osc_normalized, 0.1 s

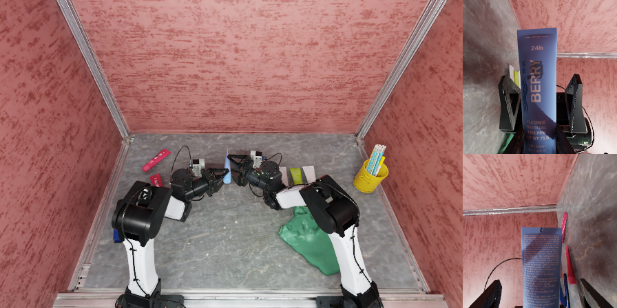R 467 65 132, 56 83 -4, -4 -3 -100, 74. L 418 81 135, 55 -83 -7, 5 -5 100, 27. Camera -113 64 898, 64 0 -77, 0 -100 1

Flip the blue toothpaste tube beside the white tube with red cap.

[0.000, 0.000, 0.000, -0.003, 0.004, -0.002, -0.58, -0.001, 0.000, 0.002, 0.000, 0.000, 0.000, 1.00]
